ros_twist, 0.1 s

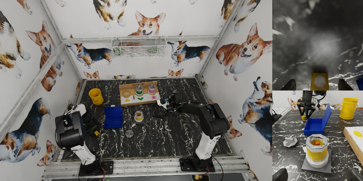R 325 -65 115, -5 98 -21, 100 5 1, 80. L 220 351 23, -22 -18 -96, 73 -68 -4, 61. Camera -119 58 878, 64 -1 -77, -3 -100 -1

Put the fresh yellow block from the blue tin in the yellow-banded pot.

right_twist: {linear: {x: 0.000, y: 0.000, z: 0.000}, angular: {x: 0.00, y: 0.00, z: 0.00}}
right_gripper: {position: 0.080}
left_twist: {linear: {x: -0.003, y: 0.000, z: 0.003}, angular: {x: 0.04, y: 0.03, z: -0.01}}
left_gripper: {position: 0.062}
